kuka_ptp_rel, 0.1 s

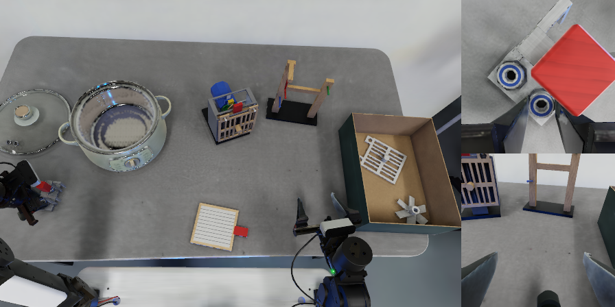R joints 2 1 1 -14 -7 -1, 235 -274 102, 95 14 -28, 14 -99 -2, 87. L joints 42 99 62 -52 17 94, 250 462 24, 17 -20 -97, -78 -63 0, 27. Camera 15 -4 852, 42 -6 -90, -1 -100 6

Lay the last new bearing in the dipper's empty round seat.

L: PTP_REL {A1 -0.02, A2 0.05, A3 -0.15, A4 0.20, A5 0.00, A6 -0.02}
L: GRIP(0.0)
